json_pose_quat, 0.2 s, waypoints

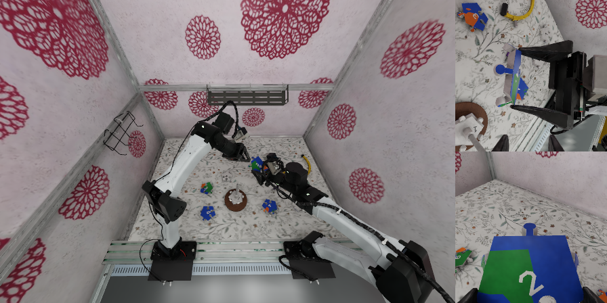R 311 -95 235, 72 61 -33, 64 -77 -3, 80. L 303 -21 312, -3 -73 -68, -52 -57 63, 33. Camera -56 59 799, 64 0 -77, 0 -100 0
{"right": {"position": [0.311, -0.095, 0.235], "rotation": [0.206, -0.769, -0.268, -0.542], "gripper": 0.080}, "left": {"position": [0.303, -0.021, 0.312], "rotation": [0.386, 0.882, -0.254, 0.093], "gripper": 0.033}}

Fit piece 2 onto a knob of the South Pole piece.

{"right": {"position": [0.312, -0.096, 0.235], "rotation": [0.203, -0.771, -0.268, -0.541], "gripper": 0.039}, "left": {"position": [0.305, -0.033, 0.320], "rotation": [0.401, 0.862, -0.287, 0.120], "gripper": 0.032}}
